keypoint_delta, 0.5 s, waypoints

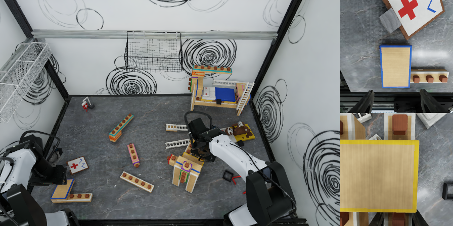R 163 796 423, 13 94 31, 90 2 -44, 32. L -453 803 293, 0 100 -4, 100 0 2, 65. Camera 897, 1 77 64, 100 -1 0

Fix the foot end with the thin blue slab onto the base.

R500511497538498494480496521 L501517502521499491483500488
